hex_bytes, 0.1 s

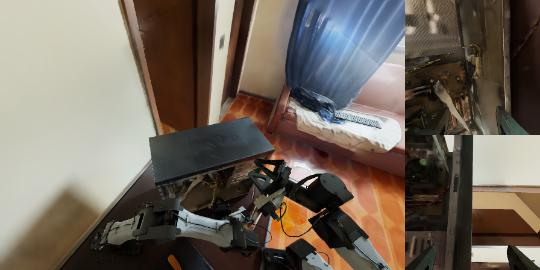R 180 438 272, -83 -2 56, 0 -100 -4, 81. L 90 715 264, -6 46 89, 5 89 -46, 54. Camera 804, 2 72 69, 100 -3 0

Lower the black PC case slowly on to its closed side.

7FD7F48028008008001D28047FA80280580D7FD689
